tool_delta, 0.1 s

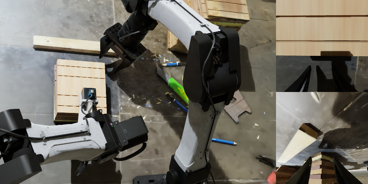R 232 931 489, -22 94 -26, 75 0 -66, 53. L 164 932 279, -4 93 36, 100 2 8, 52. Camera 972, 29 87 39, 95 -31 0

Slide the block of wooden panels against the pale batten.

R504496498500500500527 L511501527499501501526
